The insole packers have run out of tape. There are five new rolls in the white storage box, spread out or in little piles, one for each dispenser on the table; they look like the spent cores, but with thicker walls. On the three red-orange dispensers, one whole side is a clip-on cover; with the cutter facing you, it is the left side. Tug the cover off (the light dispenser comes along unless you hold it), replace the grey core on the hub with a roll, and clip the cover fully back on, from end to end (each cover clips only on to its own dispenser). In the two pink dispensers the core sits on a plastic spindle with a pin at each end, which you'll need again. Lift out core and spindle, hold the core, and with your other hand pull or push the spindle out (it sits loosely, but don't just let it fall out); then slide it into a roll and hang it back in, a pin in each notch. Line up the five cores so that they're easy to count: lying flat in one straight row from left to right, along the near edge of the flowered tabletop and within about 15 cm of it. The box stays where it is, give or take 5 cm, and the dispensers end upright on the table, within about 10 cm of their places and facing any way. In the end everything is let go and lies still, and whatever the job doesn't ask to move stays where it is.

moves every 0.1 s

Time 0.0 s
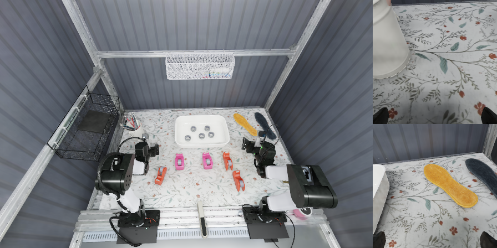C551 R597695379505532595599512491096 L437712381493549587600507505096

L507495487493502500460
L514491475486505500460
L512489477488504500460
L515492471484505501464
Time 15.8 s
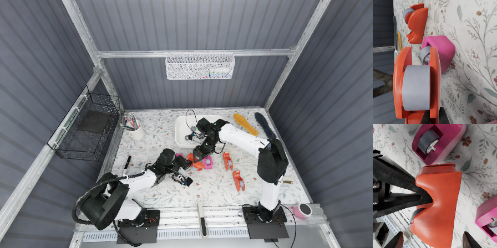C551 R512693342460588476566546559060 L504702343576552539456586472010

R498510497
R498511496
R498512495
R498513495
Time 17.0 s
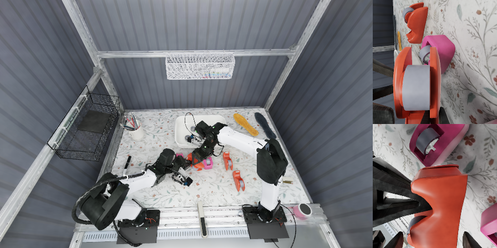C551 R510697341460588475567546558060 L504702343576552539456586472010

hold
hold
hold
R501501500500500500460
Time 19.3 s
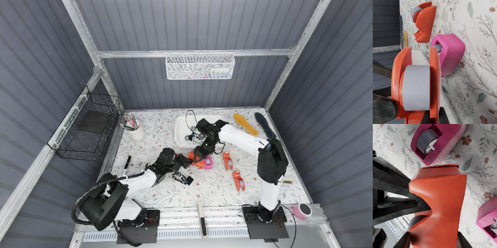C551 R512694342460588475567547558046 L505699344578548541458588476010

R540479508503504494490 L496511495497500503491
R552477511505506492490 L495512495496500503491
R550480511506506491490 L494512496496499503491
R552488507505506489490 L496506499
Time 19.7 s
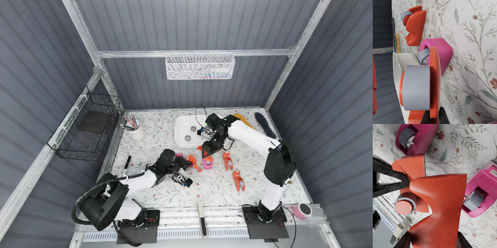C551 R524688347462591482573542554046 L504703341576553538455585471010

R546498500503503489490 L500498504
R548502498502503489490 L501495505503500498491
R539499500502502492490 L502494505503500498491
R540498503503503492490 L503494504503500498491
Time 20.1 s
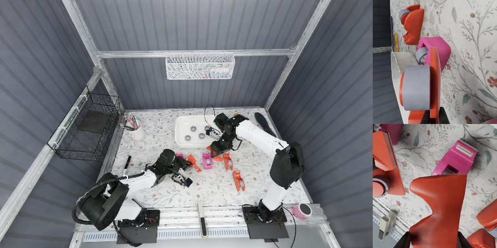C551 R537689347470594484580534550046 L504703342576553538455585471010

R540500503504502492490 L503495503503500499491
R546504501503503491490 L502496502
R538502501503502492490 L502498501
R538503502504502492490
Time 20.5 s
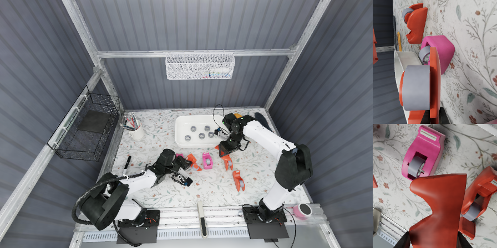C551 R548691349476596488584527546046 L504702343576552539456586473009

R539505502504502492490
R545508503504503491490
R536504505504502493490
R535506507505502493490
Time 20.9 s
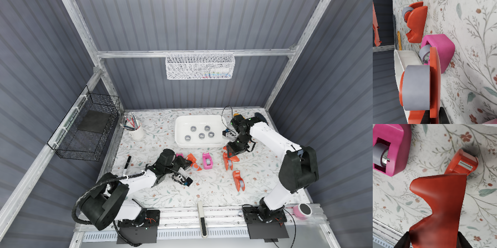C551 R561694349482598489588521542046 L504702343576552540456586473009

R536509507506502493490
R541513506505502492490
R533508507505502493490
R531512509506501493490
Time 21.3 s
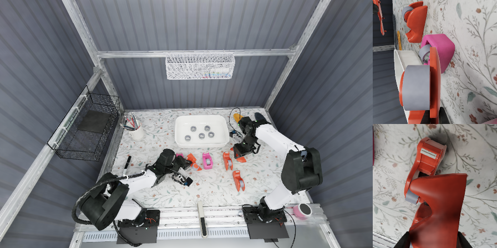C551 R571699350488599492592514538046 L504702343576552540456586473009

R531516509506501493490
R536523508506502492490
R528515509505502493490
R518520510506502493490
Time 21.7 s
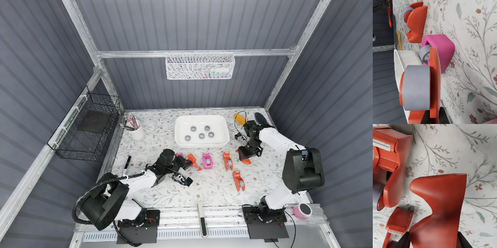C551 R580705351494600495594508534046 L504702343576552540456586473009

R511524511506501493490
R509530508504502493490
R507524508503502494490
R504521509503501496490
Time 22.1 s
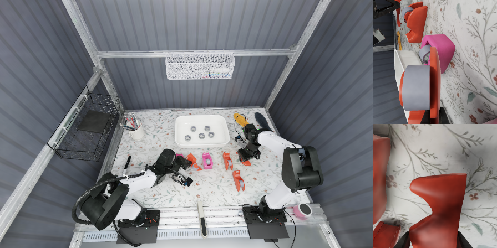C551 R583713352498600498594503533046 L504702343576552540456586473009

R503519508503501497490
R502516505501500497490
R502515504
R501513503
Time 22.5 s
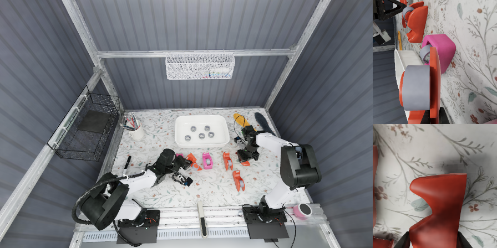C551 R583717353499600500595501533046 L504702343576552540456586473009

R501513501
R501513500
R501510500
R501509500
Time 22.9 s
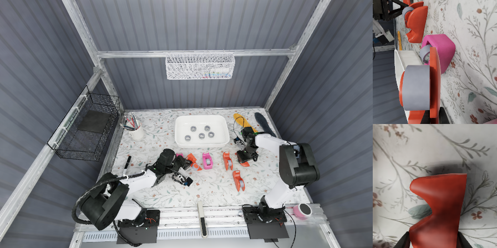C551 R583720353499600500595501533046 L504702343576552540456586473009

R501508500
R501509499
R501510498
R501508498
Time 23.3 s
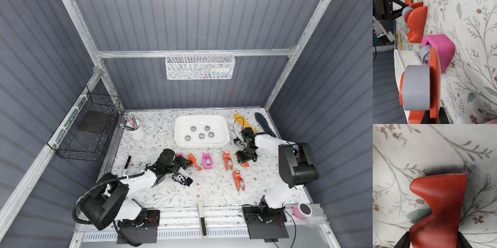C551 R583721354499600500595501533046 L504702343576552540456586473009

R501506499
R501505499
R501504499
R501504498
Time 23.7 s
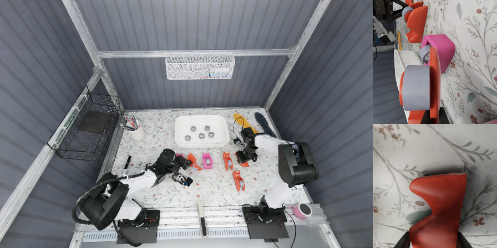C551 R583722354499600501595500533046 L504702343576552540456586473009

R501504498
R501503498
R501502499
hold
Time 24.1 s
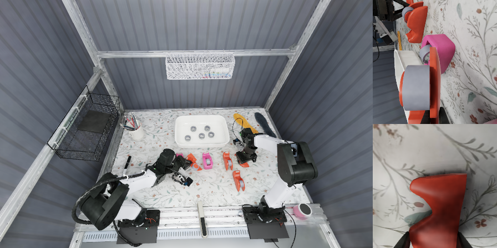C551 R583722353501600499594500533046 L504702343576552540456586473009

hold
hold
hold
R500500500500500501514
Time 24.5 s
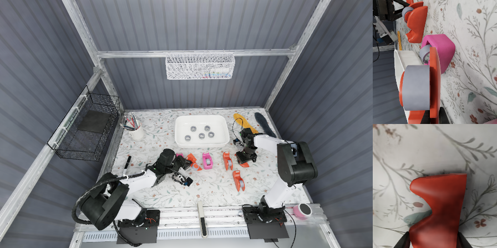C551 R583722353501600499594499533046 L504702343576552540456586473009

R500500500500500501513
R500500500500500501512
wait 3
R500494500
R500488500
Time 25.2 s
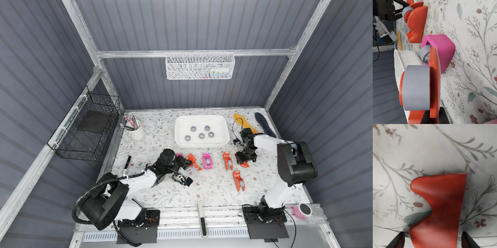C551 R583722353501600499594499533058 L504702343576552540456586473009

R499482499
R499476500
R495457499503497506500
R491440496504494512500
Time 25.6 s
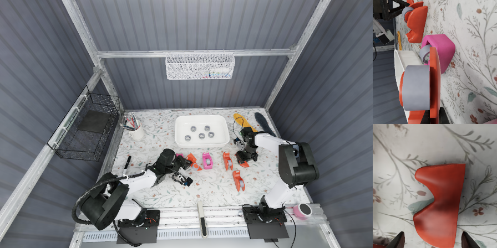C551 R583717352500600498594501534058 L504702343576552540456586473009

R476434491505492517500
R462437487503491519500
R454453482500491518500
R450464481499491517500
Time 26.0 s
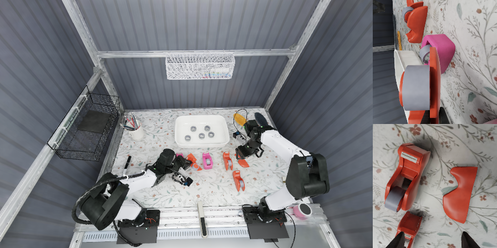C551 R574701351485599502590513542058 L504702343576552540456586473009

R453470482499493515500
R454470486500495514500
R453469490502496514500
R454470492503497514500
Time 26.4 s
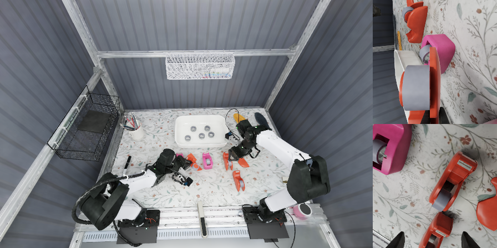C551 R560696347474597499585523548058 L504702343576552540456586473009

R453472491503497515500
R452472492503498515500
R452472494504498515500
R450473496504498515500
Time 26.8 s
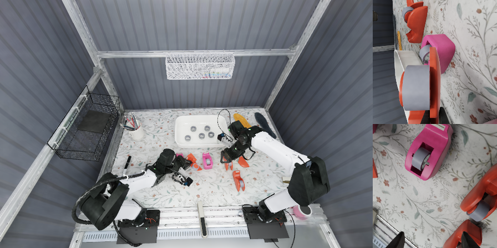C551 R547693342466594496580531551058 L504702343576552540456586473009

R449474498505498515500
R449475499505498515500
R448478499505498515500
R447482499504498515500
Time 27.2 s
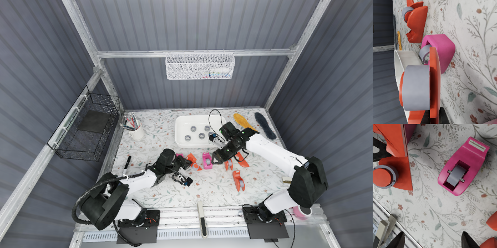C551 R534690339457590497575537555058 L504702343576552540456586473009

R451485501504498514500
R454488502503499513500
R459490504503499512500
R463490504503499511500
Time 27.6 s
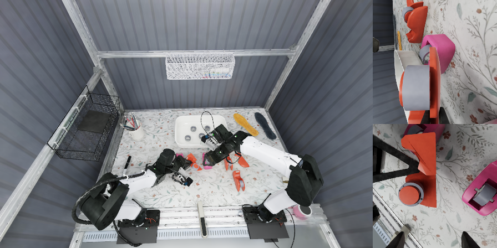C551 R523690338451587496571542557058 L504702343576552540456586473009

R467490503503499510500
R471490503503499509500
R476492503503499508500
R480494503503500508500
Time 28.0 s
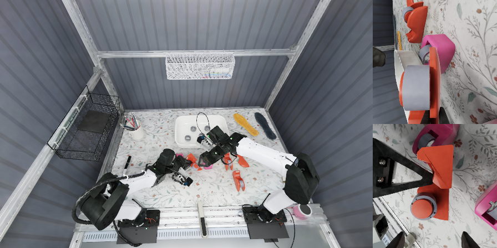C551 R517691338448585497569544558058 L504702343576552540456586473009

R483496503502500507500
R485499501502499506500
R486502499501499505500
R488503498501499504500
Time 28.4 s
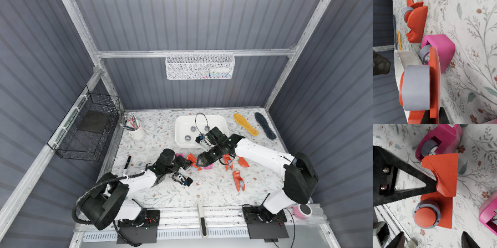C551 R515692338446584498568545558058 L504702343576552540456586473009

R490501499501499504500
R491497500501499504500
R492496501501499504500
R492496500501499504500
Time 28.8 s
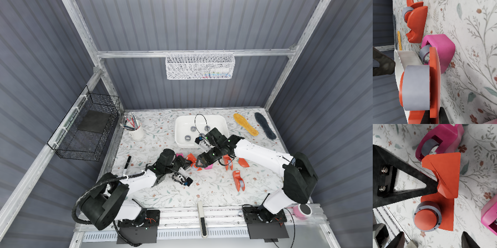C551 R514693338446584498568545558058 L504702343576552540456586473009

R492496500501499504500
R493496500501499503500
R496497499
R498498499
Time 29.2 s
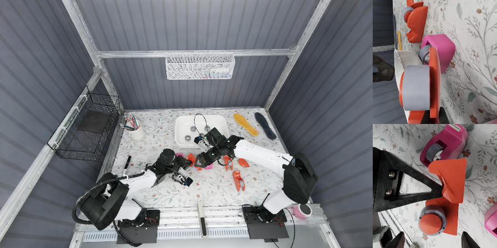C551 R512692338444583499566546559058 L504702343576552540456586473009

hold
hold
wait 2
R498505499500500499491
R496510498499499499491
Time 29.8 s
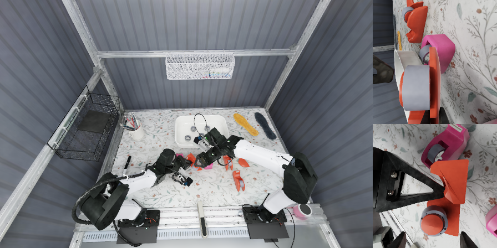C551 R512692337443582498566547559052 L504702343576552540456586473009

R495513497499499499495
R495515498
R496511499
R496508500
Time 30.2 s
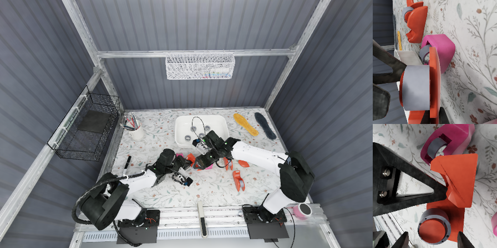C551 R510696336444583496566547559050 L504702343576552540456586473009

R496507501
R496509501
R496510500
R496511500
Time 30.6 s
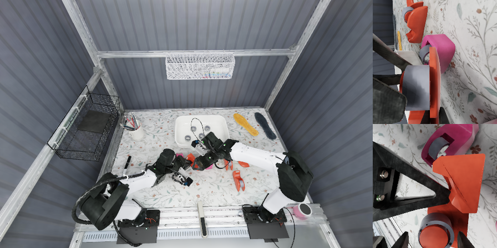C551 R509698335444582496565547559050 L504702343576552540456586473009

R498508501
R499505503
R500503504
R501503504
